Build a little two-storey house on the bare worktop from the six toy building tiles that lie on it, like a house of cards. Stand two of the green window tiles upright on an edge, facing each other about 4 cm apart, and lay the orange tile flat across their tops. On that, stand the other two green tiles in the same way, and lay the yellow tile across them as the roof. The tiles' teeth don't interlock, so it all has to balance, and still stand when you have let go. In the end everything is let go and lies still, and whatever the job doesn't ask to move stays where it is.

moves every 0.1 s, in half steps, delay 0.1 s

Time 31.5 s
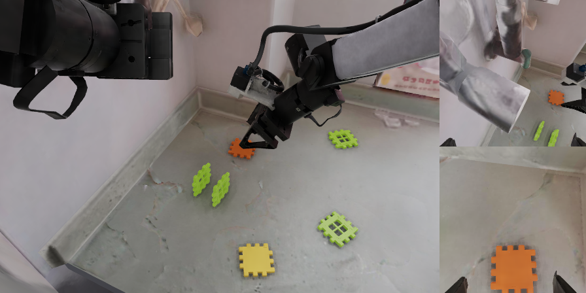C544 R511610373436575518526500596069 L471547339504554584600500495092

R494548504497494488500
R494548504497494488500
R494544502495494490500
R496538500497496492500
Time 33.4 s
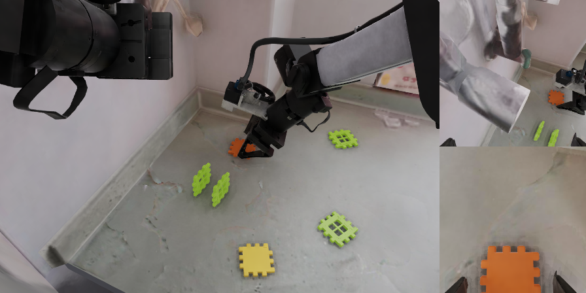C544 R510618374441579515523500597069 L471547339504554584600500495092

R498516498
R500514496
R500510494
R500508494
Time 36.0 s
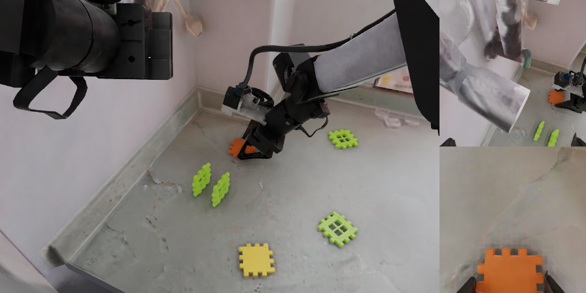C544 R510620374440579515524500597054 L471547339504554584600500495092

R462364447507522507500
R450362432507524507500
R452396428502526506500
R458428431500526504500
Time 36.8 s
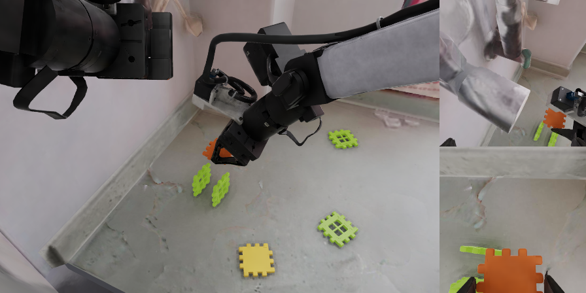C544 R498601352443579524539500592054 L471547339504554584600500495092

R484476471502518502500
R487472483504516504500
R491476493506514503500
R494480498506512503500
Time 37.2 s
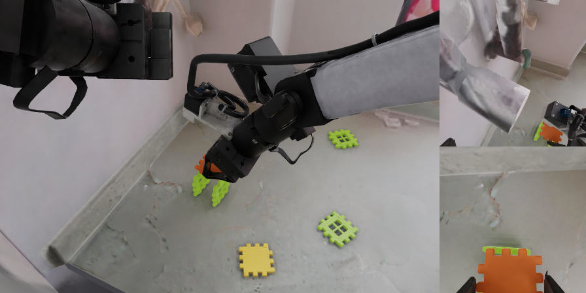C544 R495603346446580525545502590054 L471547339504554584600500495092

R496482500506510503500
R494484500506508503500
R494484500506506503500
R494486500506506503500
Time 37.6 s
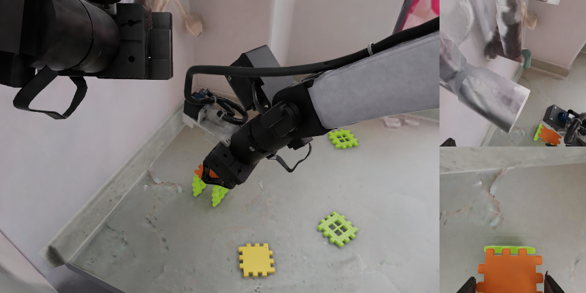C544 R495605345447581527548501588054 L471547339504554584600500495092

R494488500506506503500
R494484500504504504500
R494480502504504504500
R494478504506502503500
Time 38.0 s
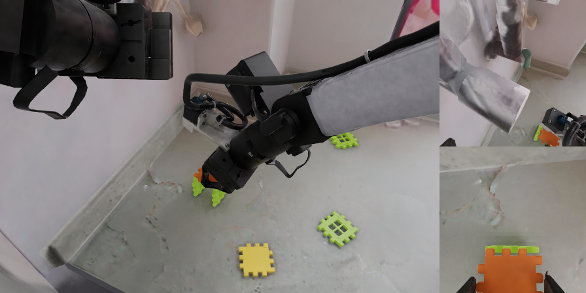C544 R495606344448580528549501587054 L471547339504554584600500495092

R494478504506502503500
R494478504506502503500
R494476504506502503500
R496478504504502504500
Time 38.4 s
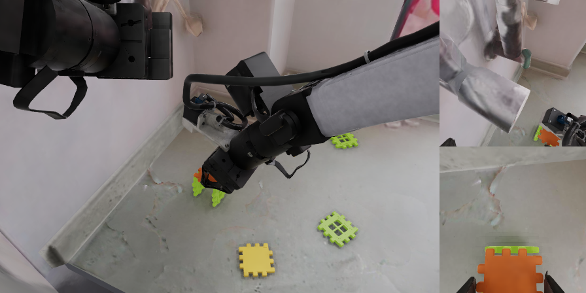C544 R495606344448580529549501587054 L471547339504554584600500495092

R496478504
R496482504
R498488504
R498494502
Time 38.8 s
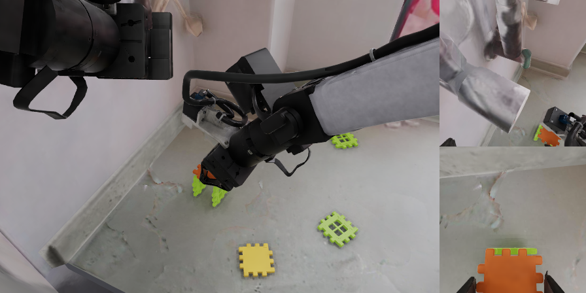C544 R495604345447579530550500587054 L471547339504554584600500495092

R498496502
R498496502
R498496502
R498496502
R498496502
R498496502
R498496502
R498496502
R498496502
R498496502
R496502502
R496508502
R496514502500500498500
R498520500
R500524498
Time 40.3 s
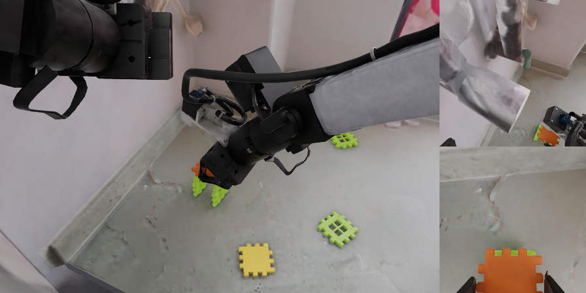C544 R494603345446579531550500587054 L471547339504554584600500495092

R502524500
R504526498
R504528496496500496500
R504528496496500496500
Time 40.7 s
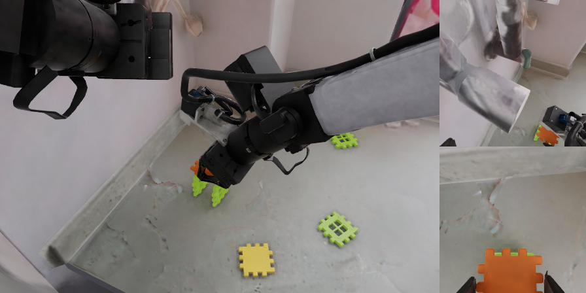C544 R494603345446578532550499587054 L471547339504554584600500495092

R504528496496500494500
R505530494494500495500
R505526494496500494500
R503516494
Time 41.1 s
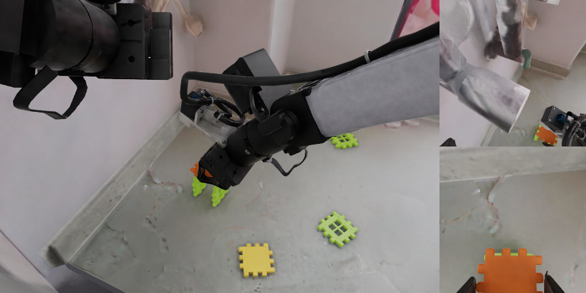C544 R494605346447579531550499587054 L471547339504554584600500495092

R503510494
R504510496
R504508496
R504506496
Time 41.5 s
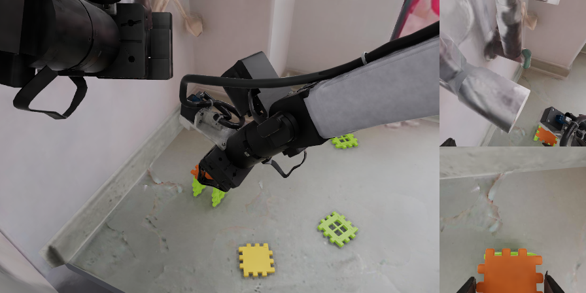C544 R494606345448579531550499587054 L471547339504554584600500495092

R502502498
hold
hold
hold
R500500500500500500516
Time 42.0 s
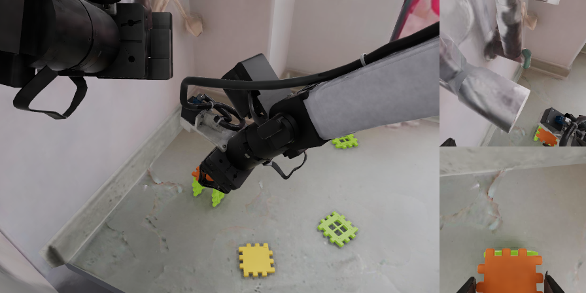C544 R494606345448580531550499587054 L471547339504554584600500495092

R500500500500500500516
R500500500500500500509
hold
hold
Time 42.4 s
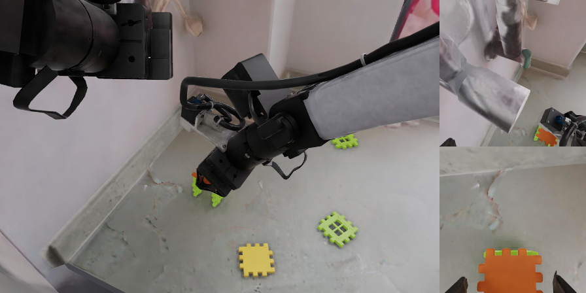C544 R494606345448580531550499587069 L471547339504554584600500495092

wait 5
R495478506504500504500
R489456515509500507500
R497444512504502502500
R503430508500506496500
R523422506495512488500
R539420505495518482500
R541434507497518484500
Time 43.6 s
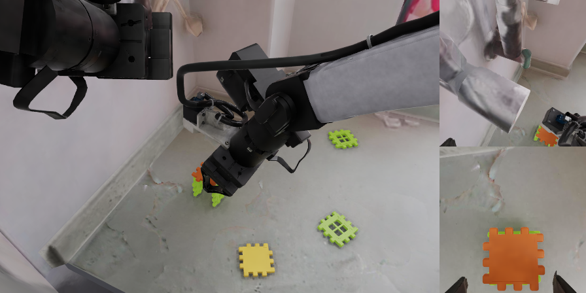C544 R498604341458588523552503585069 L471547339504554584600500495092

R539448511499518488500
R539460511499516490500
R539462509499516492500
R541462513499516492500
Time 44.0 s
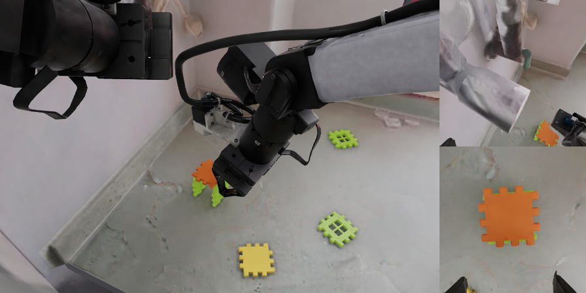C544 R506603337471594516557503582069 L471547339504554584600500495092

R543464513499516492500
R543468513499516492500
R545472510497516492500
R545474510497516492500
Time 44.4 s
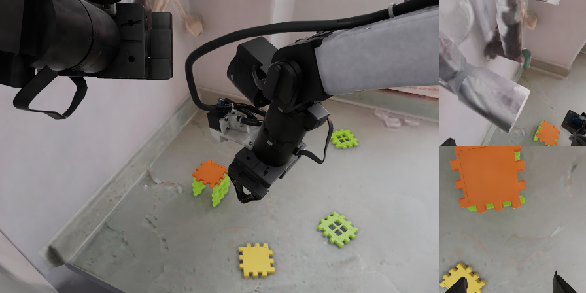C544 R514604334482598510561504579069 L471547339504554584600500495092

R545476510497516492500
R545478508497516490500
R545482506495516490500
R545486506495516488500
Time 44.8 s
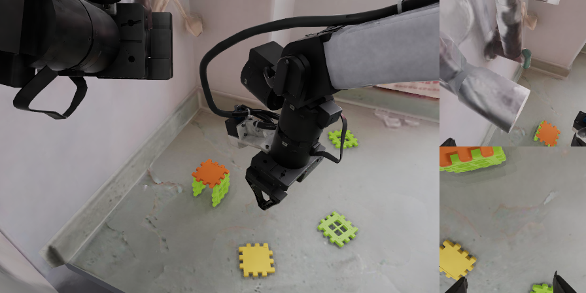C544 R523605331492600502567504574069 L471547339504554584600500495092

R545490506493516489500
R547494506493516489500
R547500506491514489500
R548504504489514487500
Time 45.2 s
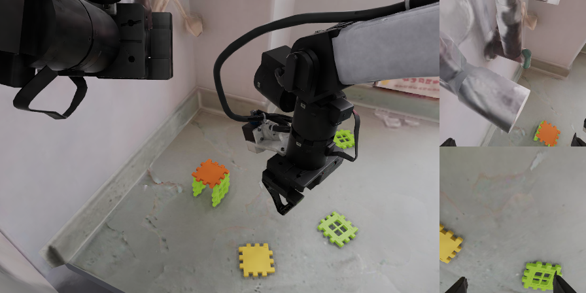C544 R531606329500600495572504570069 L471547339504554584600500495092

R548508500487514487500
R546508500489514487500
R546508500489514487500
R548516496485514485500
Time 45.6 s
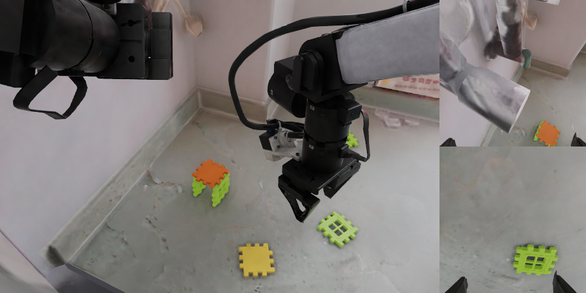C544 R537608327506599486575505566069 L471547339504554584600500495092

R546520496485514485500
R540520499487512485500
R534516499489512489500
R526510502493510491500
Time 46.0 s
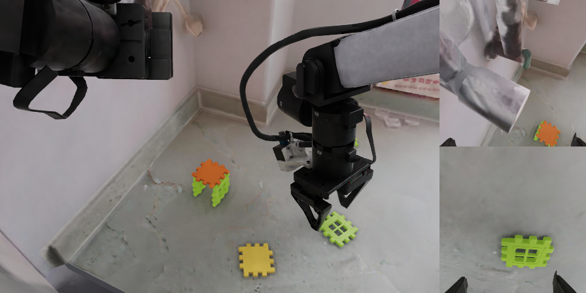C544 R544613325514596475579505561069 L471547339504554584600500495092

R520508504495510492500
R514510505496508494500
R512512505496508494500
R511512507496508496500
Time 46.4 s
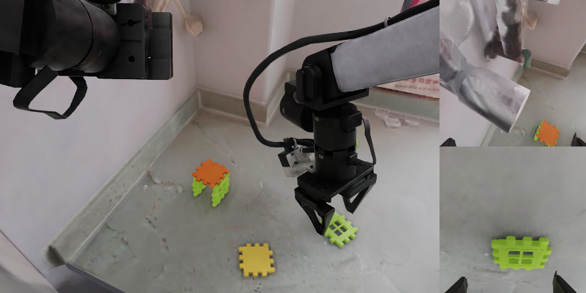C544 R546615324516595472580504559069 L471547339504554584600500495092

R511512507498508496500
R511512509498508496500
R509506509500506498500
R507502511502506498500
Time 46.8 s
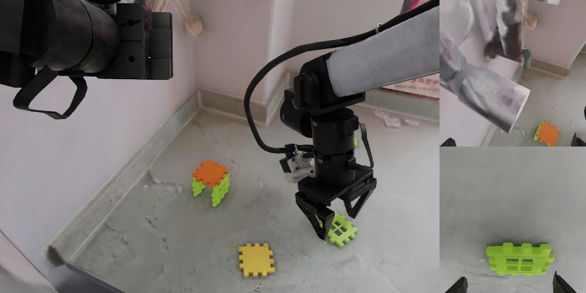C544 R547617323517593468581505558069 L471547339504554584600500495092

R505498512504506500500
R505498512504504500500
R505498512
R505498512
R503498510
R501498508
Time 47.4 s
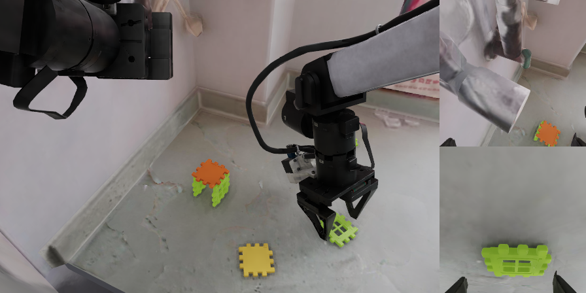C544 R548617324517593468582504557069 L471547339504554584600500495092

R499498508
R498498506
R498498506
R498498504
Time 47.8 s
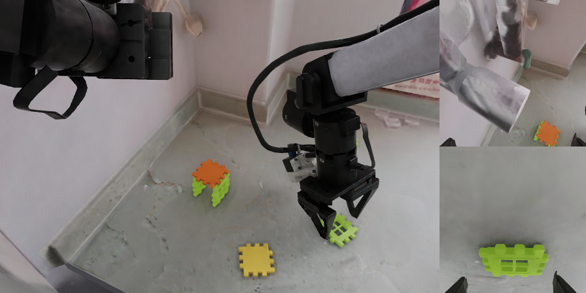C544 R548617324517593468582504556069 L471547339504554584600500495092

hold
hold
hold
hold
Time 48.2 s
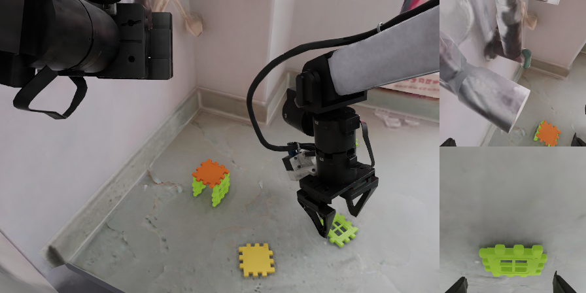C544 R548617324517593469582504556069 L471547339504554584600500495092

R500506500
R502512502
R502518502
R504516498
R503514494
R503514492498500498500
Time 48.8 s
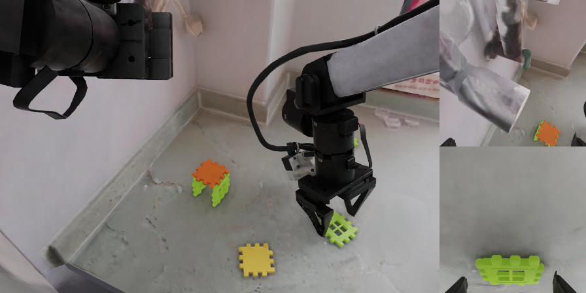C544 R548619326517594470583504556069 L471547339504554584600500495092

R505512490
R505510488
R507510485
R507510485
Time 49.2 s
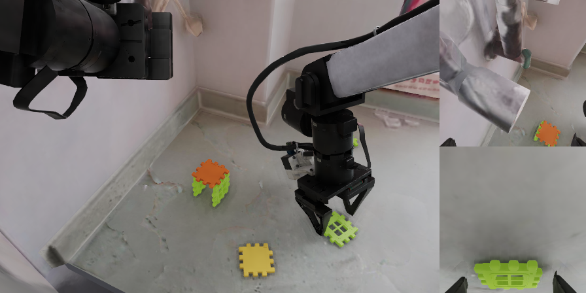C544 R547619327516594471583503556069 L471547339504554584600500495092

R505510484
R505508484494500498500
R505508486
R503504490
R501502492
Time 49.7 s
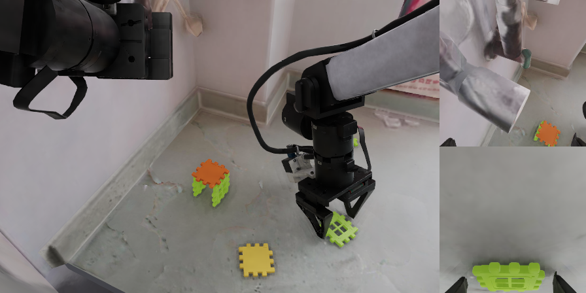C544 R548620325517594469583503556069 L471547339504554584600500495092

R502500496
hold
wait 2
R498500500500500500495
R498500500500500500495
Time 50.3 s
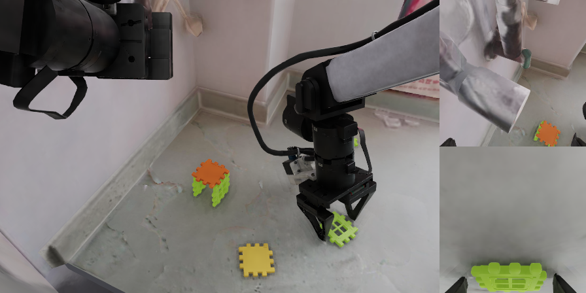C544 R548621325517593469583503556067 L471547339504554584600500495092

R498500500500500500490
R498500500500500500490
R498500500500500500490
R498500500502500500490
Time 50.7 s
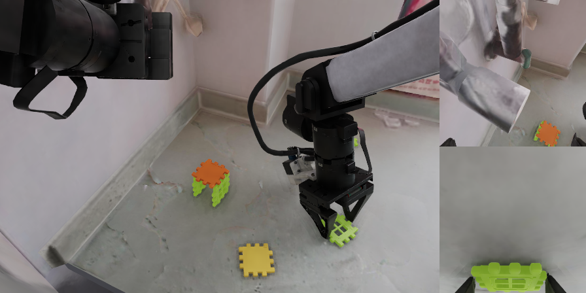C544 R548621325517593469583503556055 L471547339504554584600500495092

R498500500500500500490
R500500500500500500495
R500500500500500500495
R495486510508500503495
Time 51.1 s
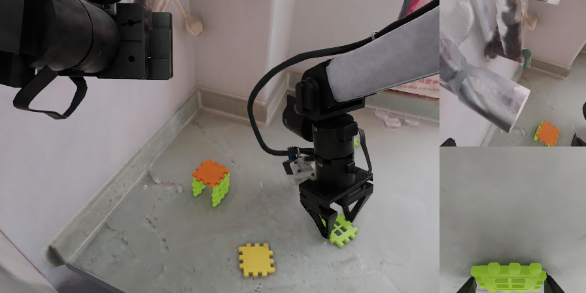C544 R548621325517593469583503556054 L471547339504554584600500495092

R490472521515498507505
R480458524523496512500
R472448524532492517500
R460440523536488523500
R449442516536484525500
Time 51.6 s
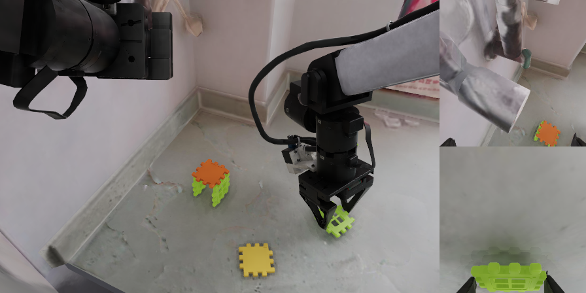C544 R546615329512598482582500557054 L471547339504554584600500495092

R439446517535482529500
R435448513535480531500
R433450514533480531500
R431450512533480531500
